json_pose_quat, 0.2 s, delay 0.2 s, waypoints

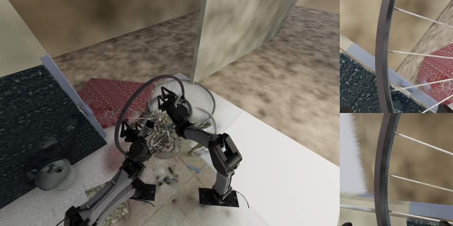R 438 116 753, 77 55 32, 15 32 -93, 83. L 250 254 708, 84 53 10, 39 -47 -79, 83. Camera -120 32 1276, 62 4 -78, 6 -100 0
{"right": {"position": [0.438, 0.116, 0.753], "rotation": [0.751, -0.493, 0.312, -0.308], "gripper": 0.083}, "left": {"position": [0.250, 0.254, 0.708], "rotation": [0.500, -0.661, 0.116, -0.547], "gripper": 0.083}}

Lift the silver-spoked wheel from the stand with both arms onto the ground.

{"right": {"position": [0.443, 0.129, 0.769], "rotation": [0.777, -0.455, 0.310, -0.304]}, "left": {"position": [0.253, 0.263, 0.716], "rotation": [0.500, -0.651, 0.109, -0.561]}}
